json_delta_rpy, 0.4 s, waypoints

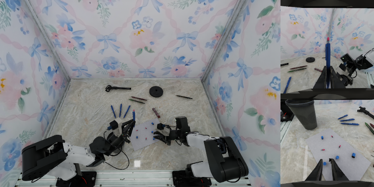R 223 -127 55, 20 84 -51, 97 -23 0, 23. L 215 9 239, 69 -68 24, -72 -66 19, 9. Camera -126 -18 888, 63 -1 -78, -1 -100 1

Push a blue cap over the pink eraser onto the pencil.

{"right": {"position": {"x": -8.1, "y": 0.5, "z": -10.2}, "rotation": {"roll": 0.0, "pitch": 0.9, "yaw": 1.1}, "grip": 0.26}, "left": {"position": {"x": 0.1, "y": 0.2, "z": 0.0}, "rotation": {"roll": 0.2, "pitch": 0.5, "yaw": -0.1}, "grip": 0.07}}
